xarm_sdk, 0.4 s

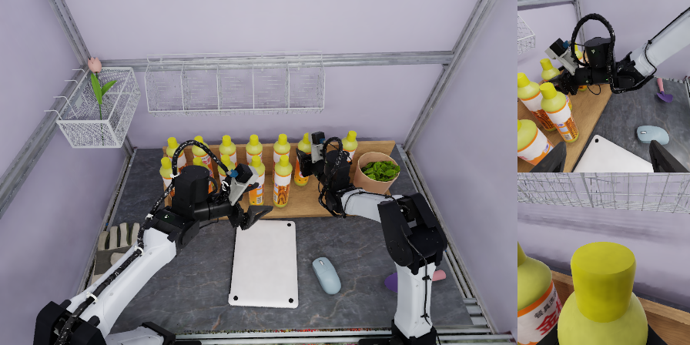R 565 -103 184, 92 37 -14, 37 -93 0, 46. L 300 46 293, 40 -87 -29, -91 -42 0, 76. Camera -118 55 898, 64 -1 -77, -1 -100 0
right.set_servo_cartesian([565.2, -102.8, 184.4, 179.6, -82.2, 22.4])
right.set_gripper_position(417)
left.set_servo_cartesian([300.3, 46.0, 293.2, 179.2, -73.1, -64.7])
left.set_gripper_position(690)

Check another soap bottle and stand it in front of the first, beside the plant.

right.set_servo_cartesian([559.4, -105.6, 214.1, 181.2, -81.9, 20.8])
right.set_gripper_position(0)
left.set_servo_cartesian([300.3, 46.0, 293.2, 179.5, -73.2, -64.9])
left.set_gripper_position(694)
